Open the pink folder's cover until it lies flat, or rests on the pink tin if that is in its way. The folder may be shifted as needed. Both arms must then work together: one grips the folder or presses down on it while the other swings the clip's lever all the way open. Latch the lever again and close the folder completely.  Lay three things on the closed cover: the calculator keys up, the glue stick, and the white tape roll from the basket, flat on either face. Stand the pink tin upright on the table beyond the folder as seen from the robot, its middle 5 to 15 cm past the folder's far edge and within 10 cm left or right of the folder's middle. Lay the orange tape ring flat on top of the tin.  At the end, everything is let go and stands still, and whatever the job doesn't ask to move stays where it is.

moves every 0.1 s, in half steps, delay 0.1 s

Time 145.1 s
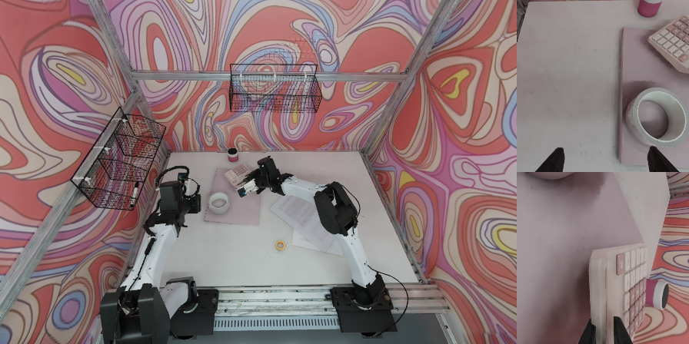C551 R484701396430560539459422547023 L434677363500571571600500500064

R505580474482494494500
R510580475482496491500
R510566480486498492500
R508538486489498494500
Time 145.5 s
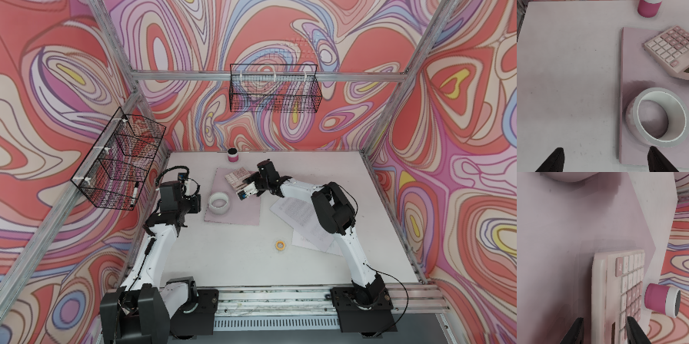C551 R484708394430562535457424549033 L434677363500571571600500500064

R505510494
R502502497
R502502497
R504502498
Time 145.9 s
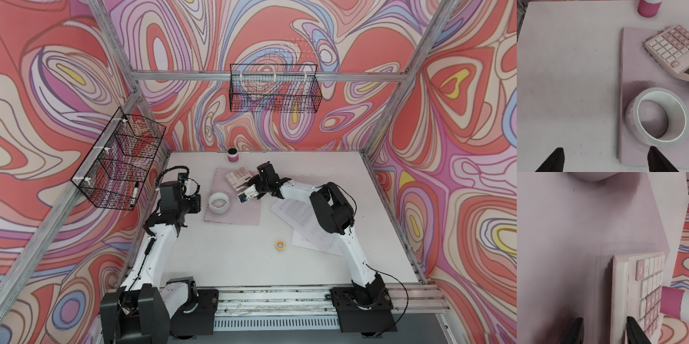C551 R484710393430563533456426551033 L434677363500571571600500500064

R504502498
hold
hold
hold
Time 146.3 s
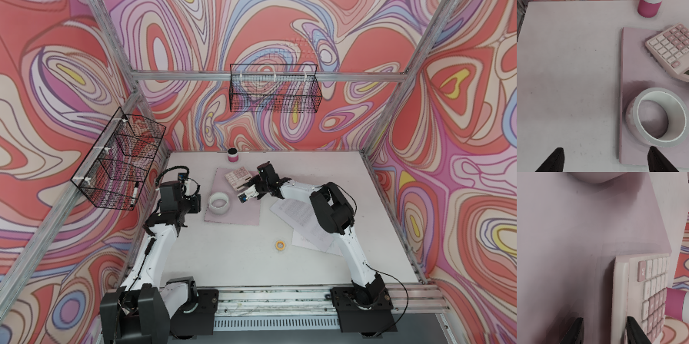C551 R484711393430564532456426551033 L434677363500571571600500500064

hold
hold
hold
hold
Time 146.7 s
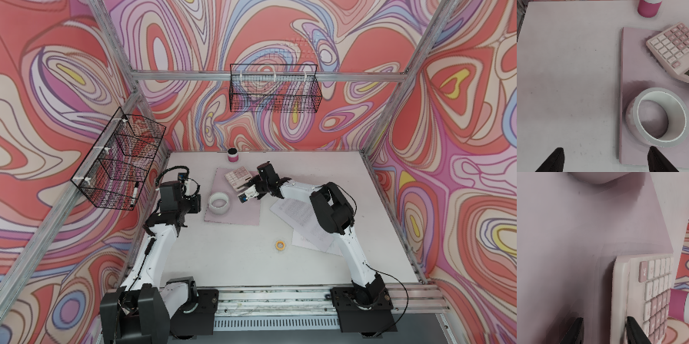C551 R484711392430565532456427552033 L434677363500571571600500500064

R505490497
R509480492
R514470485
R518460481
R516442480
R511422486506502502500
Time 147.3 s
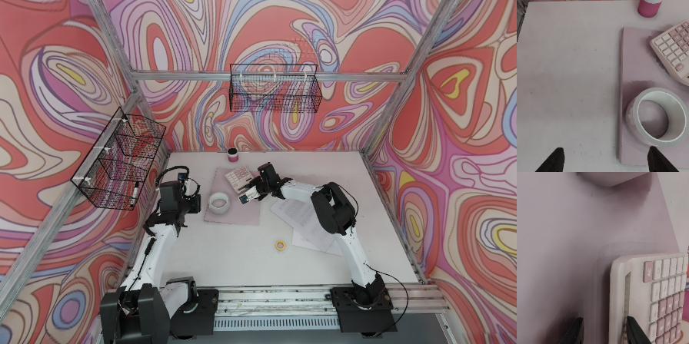C551 R486711390432567530454429554033 L434677363500571571600500500064

R507406491509502505500
R507402491508502506500
R495414468505504507515
R480430444501504506515
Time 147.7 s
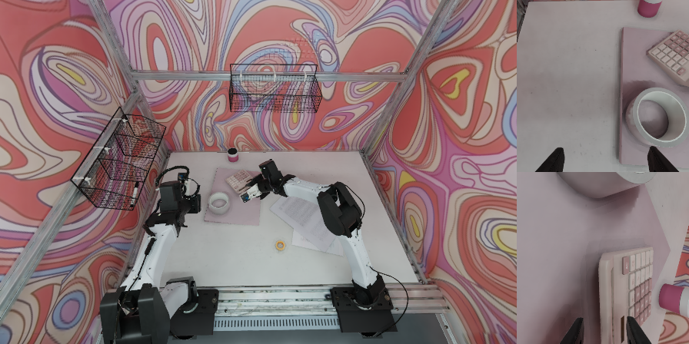C551 R488704388433568529453430555036 L434677363500571571600500500064

R470444425498506506508
R462450419496506505500
R465452424495510506500
R469448430497512508500
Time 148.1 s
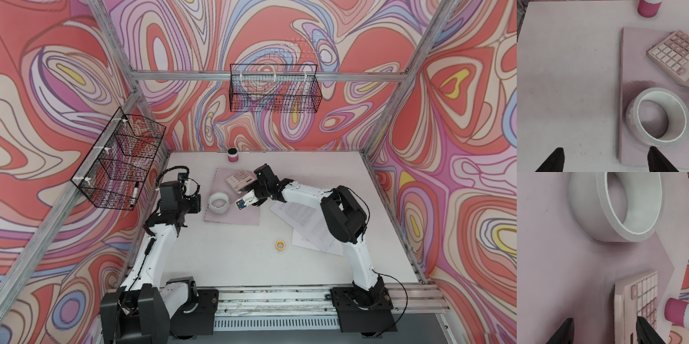C551 R483701374433571524452435558047 L434677363500571571600500500064

R480448454501514508500
R479448453499514507500
R474450449498514509500
R469452435497514508500
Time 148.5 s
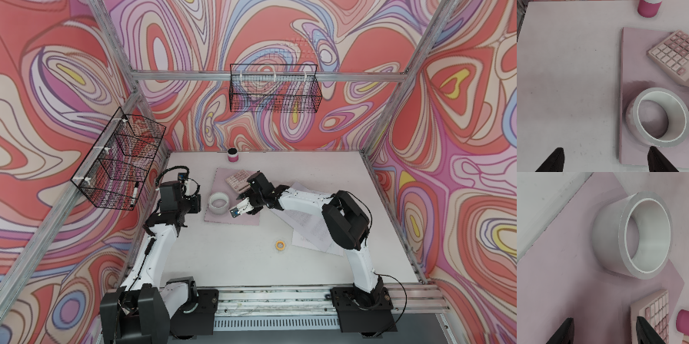C551 R479700363435573521453439563047 L434677363500571571600500500064

R475454447498510509500
R475452447498512509500
R476452446498514509500
R474452436495514509500
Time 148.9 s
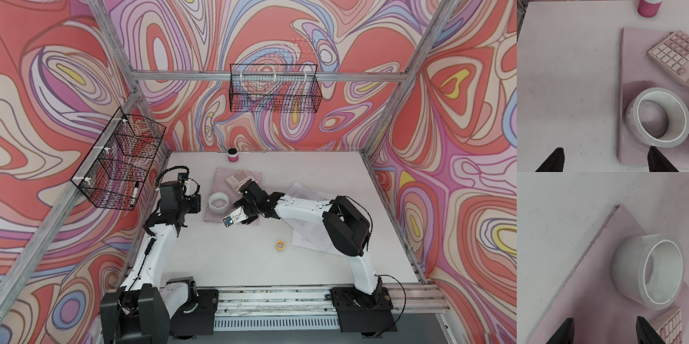C551 R475699352436574518453443568047 L434677363500571571600500500064

R475452447498512509500
R474452446497512510500
R474454446497514510500
R471454437495514509500
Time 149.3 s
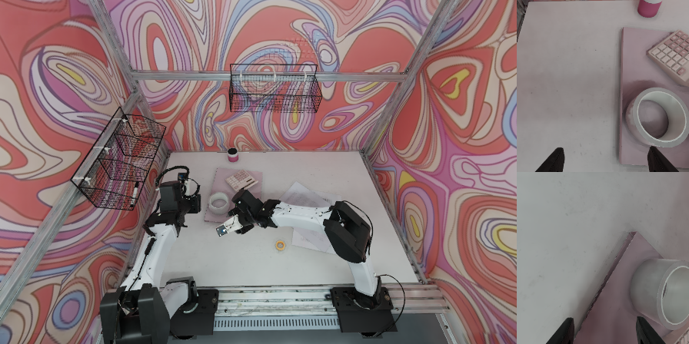C551 R471698341437576515454448572047 L434677363500571571600500500064

R474454446497510510500
R475452445497512510500
R474450446496514512500
R470446438496514512500
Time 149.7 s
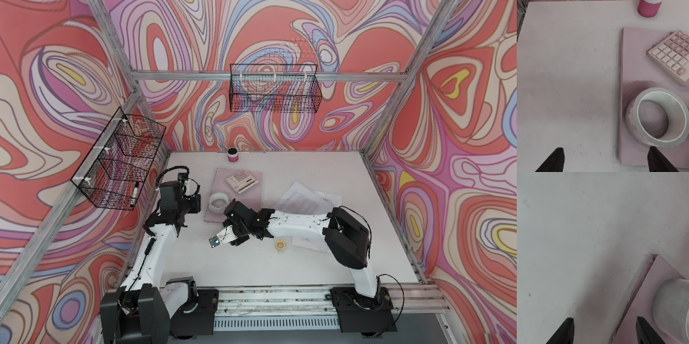C551 R467699329439578511455453576047 L434677363500571571600500500064

R471444449497512513500
R472444448496512515500
R474440446496514515500
R471438437495514516500
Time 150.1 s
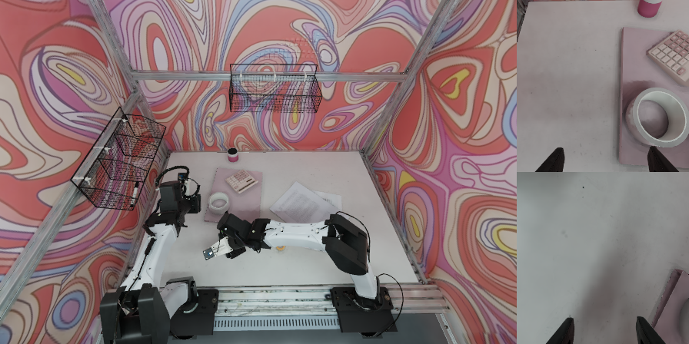C551 R465700318441580508455459580047 L434677363500571571600500500064

R474436452499512517500
R477438449496512518500
R482442448495514516500
R486448433492514517500
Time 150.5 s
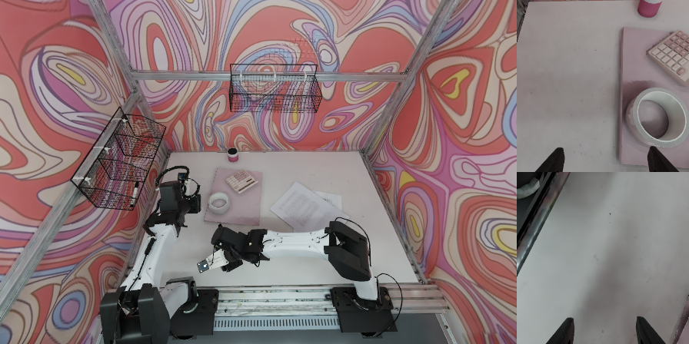C551 R463699307442581505457464583047 L434677363500571571600500500064

R488450450495510516500
R496458446495510516500
R502464446493512515500
R506468431492514514500
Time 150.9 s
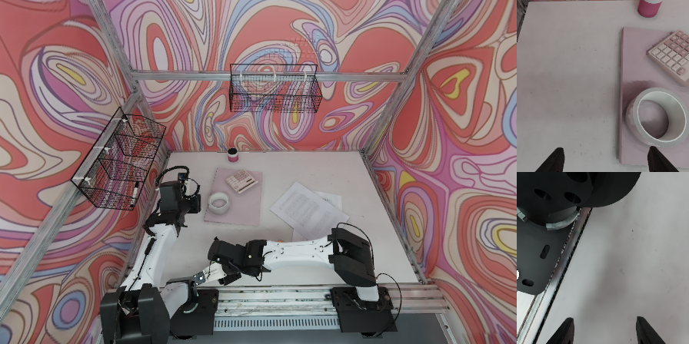C551 R463698296442581502459468586047 L434677363500571571600500500064

R496460446495510516500
R498458445494510518500
R502460446492512519500
R509466436491514518500
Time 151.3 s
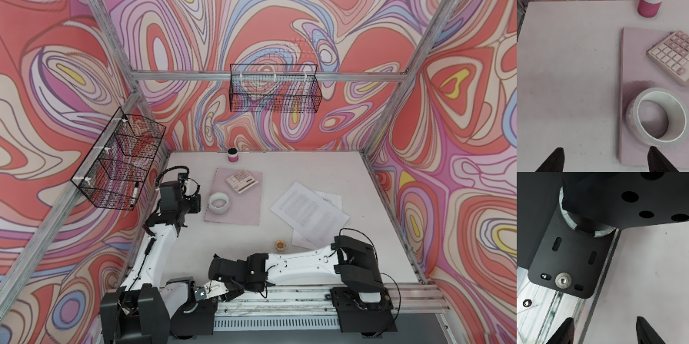C551 R467699284444583499460474588047 L434677363500571571600500500064

R501462447492512519500
R497462442491512521500
R499462443491514521500
R505466432490514520500
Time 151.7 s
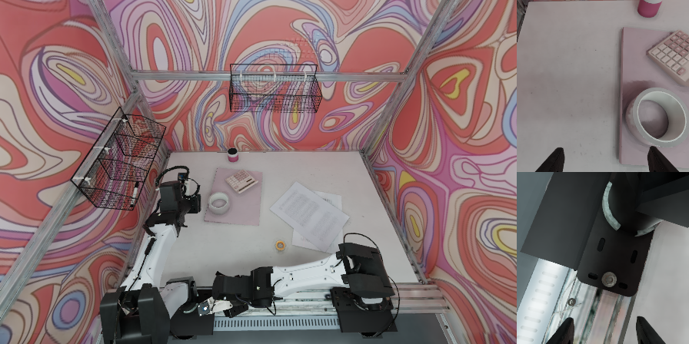C551 R471701274445583496462479590047 L434677363500571571600500500064

R499464443491510521500
R499464443490512520500
R499464443488514521500
R503466431487514520500
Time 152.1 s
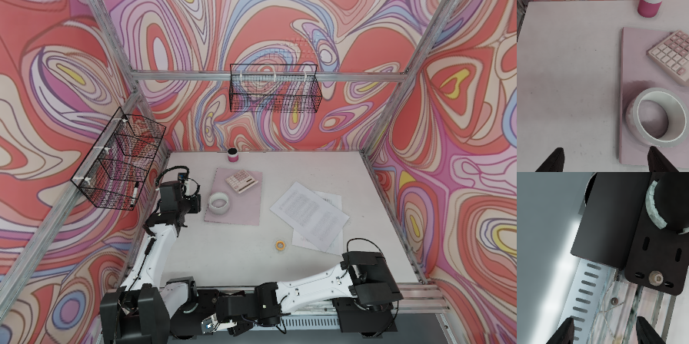C551 R475703263445583492464485592047 L434677363500571571600500500064

R500464442488512521500
R498464440488512521500
R498464440487514520500
R501466434487514520500
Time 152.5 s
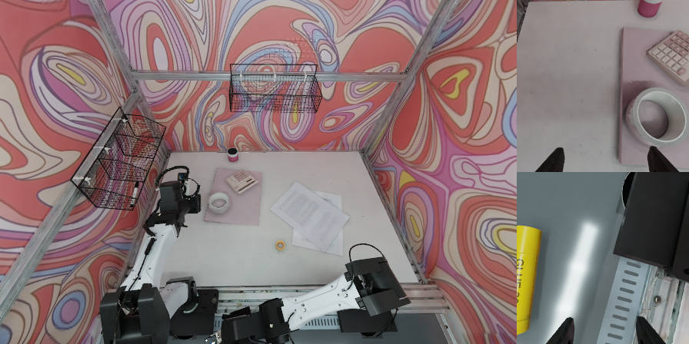C551 R479704252446583489466490593047 L434677363500571571600500500064

R497464442487512520500
R495466451488512521500
R491464460488514521500
R490464464490512520500
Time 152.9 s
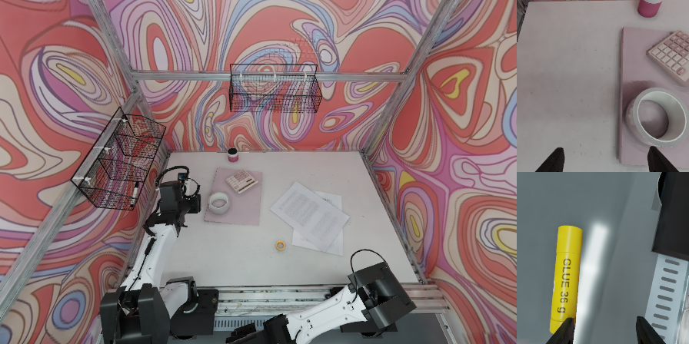C551 R482705242446583486468495595047 L434677363500571571600500500064

R489464466491510521500
R487464472492510519500
R486466479492510519500
R484466482492508519500
